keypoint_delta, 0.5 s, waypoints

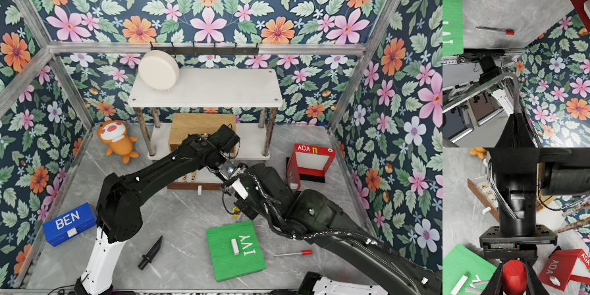R 61 589 360, -33 63 70, 66 -38 65, 23. L 101 667 378, 75 48 -44, 64 -41 65, 5. Camera 883, 1 76 65, 100 -1 0

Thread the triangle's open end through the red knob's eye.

R496495503504495506491503493 L499500502496501498503497504
